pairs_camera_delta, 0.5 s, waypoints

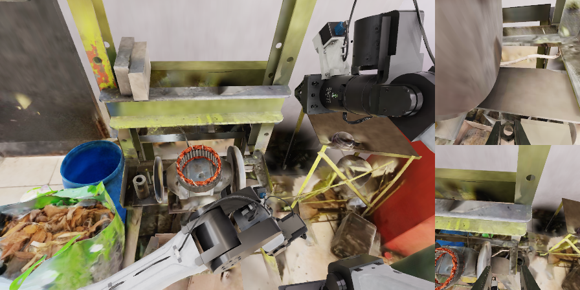R 182 -109 494, -21 -24 95, 98 -12 19, 29. L 91 192 795, -34 -43 84, 94 -10 32, 14. Camera 1374, 7 -66 -75

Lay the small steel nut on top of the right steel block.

R: position x=+0 y=+0 z=+0 rotation rx=-0.1 ry=+0.0 rz=+0.1 grip=+1 | L: position x=+27 y=-71 z=-100 rotation rx=+0.5 ry=+8.8 rz=+2.8 grip=-14
